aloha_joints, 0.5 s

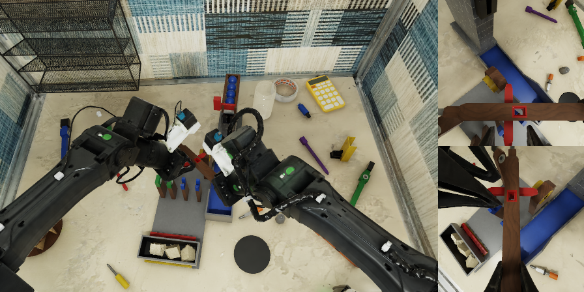R joints 38 83 72 -45 -8 7, 282 -56 189, 34 45 -83, 58 -79 -19, 18. L joints -32 100 88 -47 20 11, 341 24 181, 20 -55 -81, -77 -60 21, 35. Camera 19 -46 827, 49 -2 -87, -5 -100 -1
[-0.564, 1.750, 1.532, -0.821, 0.356, 0.188, 0.37, 0.664, 1.447, 1.251, -0.778, -0.145, 0.124, 0.19]

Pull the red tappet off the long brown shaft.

[-0.562, 1.747, 1.513, -0.807, 0.360, 0.180, 0.00, 0.664, 1.447, 1.251, -0.778, -0.145, 0.124, 0.00]
